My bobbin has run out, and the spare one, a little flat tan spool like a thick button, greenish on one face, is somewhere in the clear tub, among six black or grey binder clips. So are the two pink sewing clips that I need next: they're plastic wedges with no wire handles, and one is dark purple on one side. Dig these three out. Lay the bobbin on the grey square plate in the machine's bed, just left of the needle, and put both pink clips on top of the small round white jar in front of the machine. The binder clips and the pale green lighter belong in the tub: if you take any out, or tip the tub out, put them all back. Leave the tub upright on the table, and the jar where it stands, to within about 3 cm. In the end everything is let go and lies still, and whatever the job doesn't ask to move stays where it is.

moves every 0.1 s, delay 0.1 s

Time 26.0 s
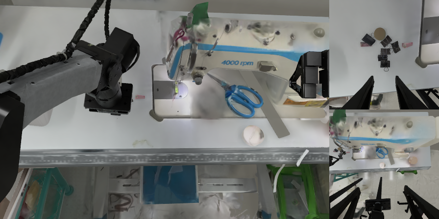C559 R573594323499588547600500502093 L484660347504597524600497494046

hold
hold
hold
L501510507498500501500
L503520515497500502500
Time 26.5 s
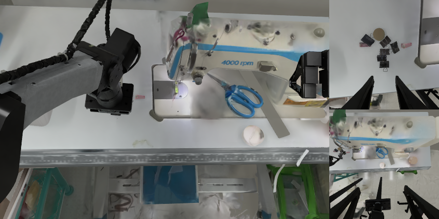C559 R573594323499588547600500502093 L484661347504597524600497494046

L503524514496500502500
L501520509497500502500
L500507504
L501499505500500500500
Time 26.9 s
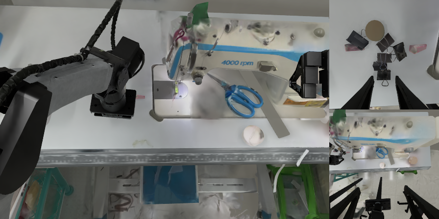C559 R573594323499588547600500502093 L484671348501598518600500494046

L501497506
L501496506
L500496505
L500496505
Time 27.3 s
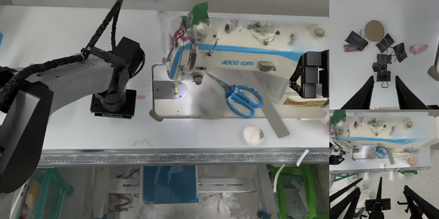C559 R573594323499588547600500502093 L485671349501598518600500494046

L500496505
L500497504
L499497501
L499499500
